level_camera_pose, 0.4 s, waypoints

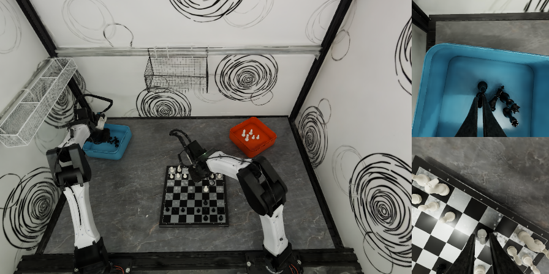R -30 857 487, -17 94 29, 86 0 51, 23. L -519 856 707, 0 87 50, 100 0 0, 8. Camera 896, 0 77 64, 100 0 0
R492714372483594529586500551023 L370714427500587550600500500008

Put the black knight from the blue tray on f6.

R492710372482594530586500551023 L370710426500587550600500500004
